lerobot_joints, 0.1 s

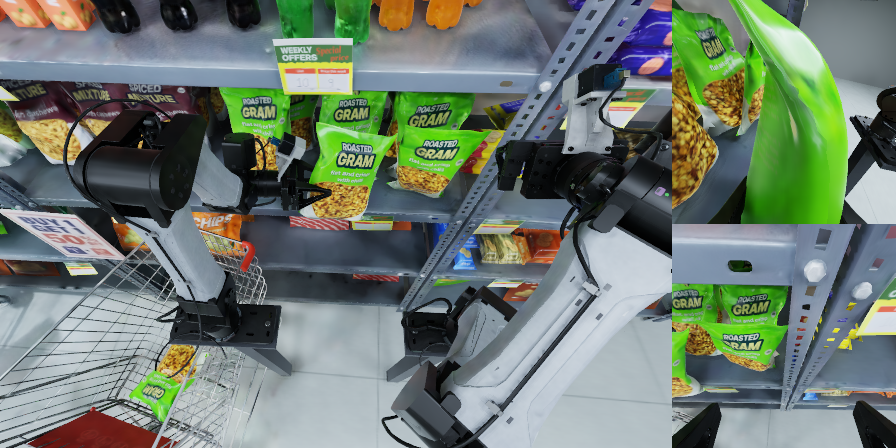R joints -41 38 65 -66 -34 -27, 190 -269 318, 85 0 -52, 2 -100 3, 95. L joints -4 100 27 45 80 17, 274 45 123, 8 -99 -8, -98 -9 19, 49. Camera -139 3 651, 51 2 -86, 5 -100 0
{"right_j1.pos": -41.1, "right_j2.pos": 37.6, "right_j3.pos": 64.7, "right_j4.pos": -66.3, "right_j5.pos": -34.4, "right_j6.pos": -26.6, "right_grip.pos": 100, "left_j1.pos": -4.1, "left_j2.pos": 100.4, "left_j3.pos": 27.1, "left_j4.pos": 45.1, "left_j5.pos": 80.2, "left_j6.pos": 16.6, "left_grip.pos": 52}

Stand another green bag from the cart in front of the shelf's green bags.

{"right_j1.pos": -41.1, "right_j2.pos": 37.6, "right_j3.pos": 64.7, "right_j4.pos": -66.3, "right_j5.pos": -34.4, "right_j6.pos": -26.6, "right_grip.pos": 100, "left_j1.pos": -4.6, "left_j2.pos": 101.9, "left_j3.pos": 28.7, "left_j4.pos": 53.7, "left_j5.pos": 81.7, "left_j6.pos": 15.8, "left_grip.pos": 48}
